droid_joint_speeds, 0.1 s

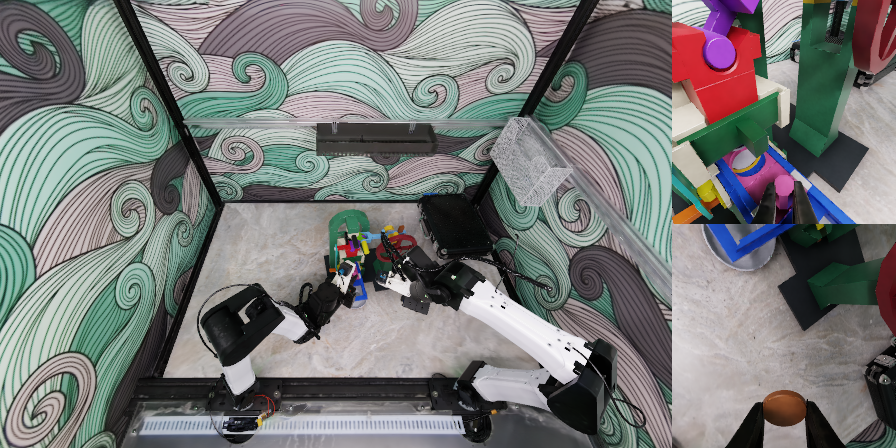R joints 41 72 64 -62 12 -31, 226 -151 170, 40 6 -91, 86 -35 36, 29. L joints -50 101 30 56 -14 -4, 313 1 103, 80 -55 -25, -57 -82 0, 12. Camera -126 57 887, 64 0 -76, 0 -100 0

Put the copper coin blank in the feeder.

[0.00, 0.00, 0.00, 0.00, 0.00, 0.00, 1.00, -0.07, -0.05, -0.07, 0.01, -0.08, -0.02, 0.89]
